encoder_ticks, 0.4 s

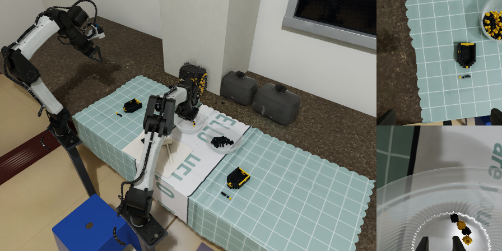R joints 28 141 119 -48 2 10, 498 -58 32, 33 12 -94, 31 -95 -2, 23. L joints 14 77 98 -84 7 11, 274 356 310, 46 -1 -89, 2 -100 2, 94. Camera -197 -759 921, 51 52 -69, 71 -70 0
2365,3648,3404,1500,2075,2158,23,2203,2929,3159,1092,2126,2170,94

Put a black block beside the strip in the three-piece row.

2361,3603,3305,1636,2108,2042,23,2203,2929,3159,1092,2126,2170,94
